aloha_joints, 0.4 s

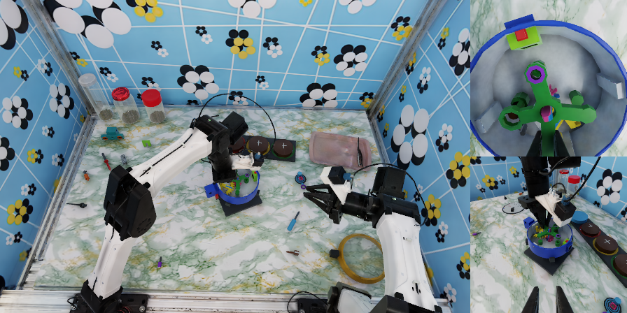R joints -18 64 47 -48 -69 -64, 256 -222 215, 44 84 -33, 89 -46 0, 15. L joints -39 128 122 -75 7 42, 351 -6 113, 3 -18 -98, -99 -14 0, 11. Camera -93 -31 884, 56 1 -83, 2 -100 1
[-0.688, 2.234, 2.123, -1.307, 0.114, 0.733, 0.12, -0.306, 1.124, 0.823, -0.831, -1.201, -1.110, 0.17]

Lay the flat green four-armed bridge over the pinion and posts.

[-0.688, 2.245, 2.098, -1.281, 0.111, 0.725, 0.00, -0.306, 1.124, 0.823, -0.831, -1.201, -1.110, 0.16]
